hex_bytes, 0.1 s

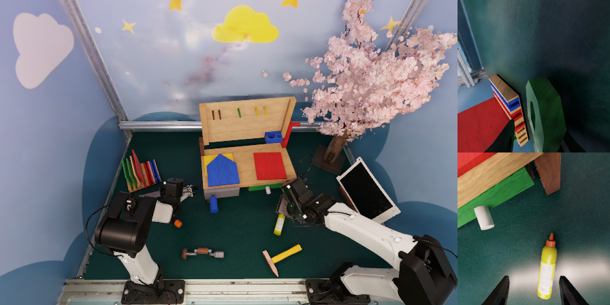R 222 791 381, -12 88 46, 92 26 -27, 54. L -254 867 492, -36 61 70, 17 78 -60, 42. Camera 897, 1 77 63, 100 -1 0

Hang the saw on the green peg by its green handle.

7AE8398717E47A88496E27FB8167E18008008008ED
